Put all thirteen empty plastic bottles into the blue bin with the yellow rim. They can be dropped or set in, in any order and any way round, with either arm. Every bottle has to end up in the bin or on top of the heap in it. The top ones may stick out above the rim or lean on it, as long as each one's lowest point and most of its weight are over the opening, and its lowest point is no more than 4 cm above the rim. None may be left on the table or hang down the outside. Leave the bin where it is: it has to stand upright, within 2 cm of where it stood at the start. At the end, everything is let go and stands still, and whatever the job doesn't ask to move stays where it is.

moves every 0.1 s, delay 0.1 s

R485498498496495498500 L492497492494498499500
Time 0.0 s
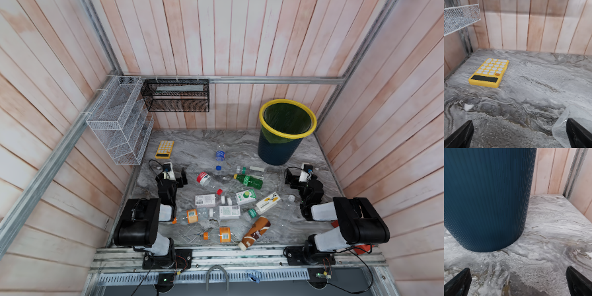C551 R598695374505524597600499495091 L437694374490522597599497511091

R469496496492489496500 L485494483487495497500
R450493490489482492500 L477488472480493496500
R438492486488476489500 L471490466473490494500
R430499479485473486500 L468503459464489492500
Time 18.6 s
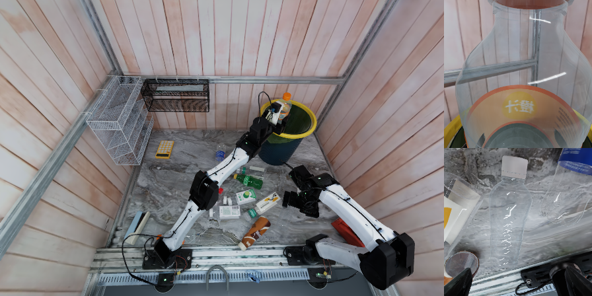C551 R581694320499600498594500465090 L569626409569482571572500430056

L498499502
L498503503
L498504503
L498503503
L499503502
L500503501
L500503501
L500503501
L500504501
L501503500
R496502501500504500500 L501503500499500500535
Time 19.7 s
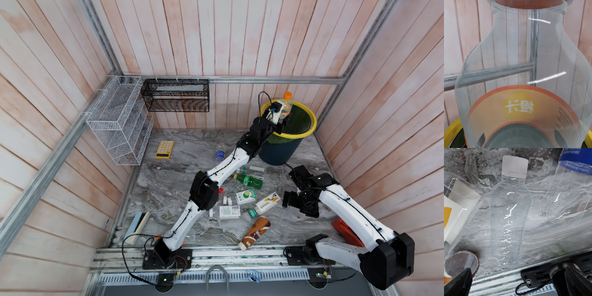C551 R581694320499600498594500465090 L570625408569480570571500430056

R491504502500509500500 L500502501499500500535
R487510503500513500500 L499502500499500500529
R486517504499516500500 L498501499
R490531505499513500500 L494499494
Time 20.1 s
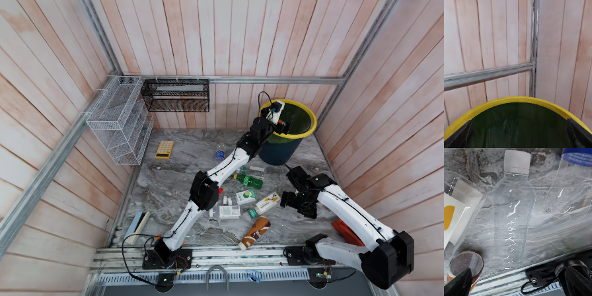C551 R579694319499600498592500460090 L570625408569480570571500430090

R495542504500509500500 L489496489
R497548505501506500500 L475485474
R497548508502503501500 L462463460504500496500
R495539511503502501500 L446466456501497496500
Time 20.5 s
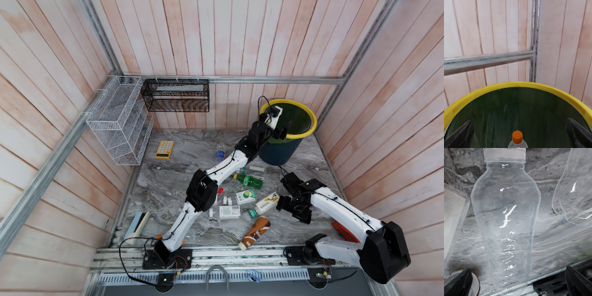C551 R578707318501600495588497453090 L567634406570489571571500430090

R495531511504502502500 L436463457500495495500
R496519511504502502500 L427472461496492495500
R497512508503501501500 L423483467492489496500
R498508506502501501460 L417497474488486498500
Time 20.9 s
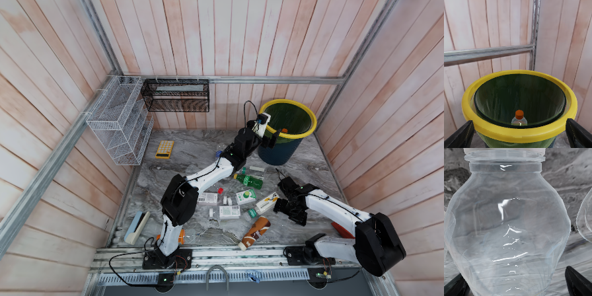C551 R577715319500600497588498452090 L550631391568494573573497431090

R500507503501501500460 L415509477485485500500
R501506501500501500460 L414520477482484502500
R501504500500501500460 L414527476480484503500
R501504500500501500460 L415532475479483504500
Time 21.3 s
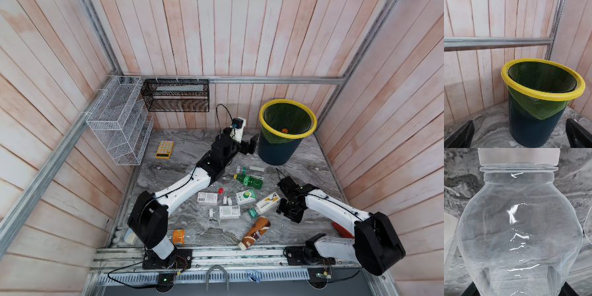C551 R577715320499600498588500452054 L524632383558504581581489443090

R501504500500501500460 L415536474478483505500
R501504500500501500460 L416540472477483506500
R501504500 L416544471476483507500
R501504500 L417547469475482508500
